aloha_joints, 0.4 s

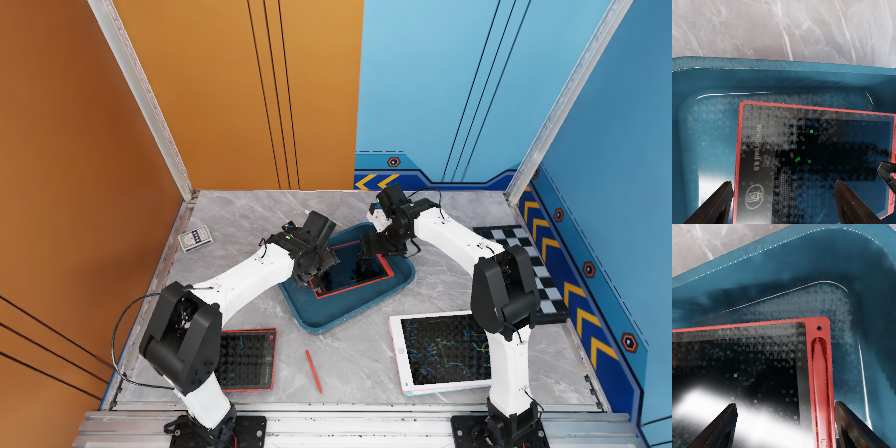R joints 26 121 102 -51 -13 14, 421 -51 96, 20 35 -91, 29 -91 -29, 71. L joints -33 97 73 -38 -9 -62, 362 102 124, 47 -12 -87, 43 -83 35, 74. Camera -126 54 875, 64 0 -77, 0 -100 0
[-0.572, 1.687, 1.282, -0.671, -0.152, -1.085, 0.78, 0.461, 2.106, 1.787, -0.881, -0.235, 0.243, 0.75]

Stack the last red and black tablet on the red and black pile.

[-0.583, 1.666, 1.310, -0.694, -0.179, -1.112, 0.77, 0.457, 2.056, 1.804, -0.890, -0.289, 0.233, 0.74]
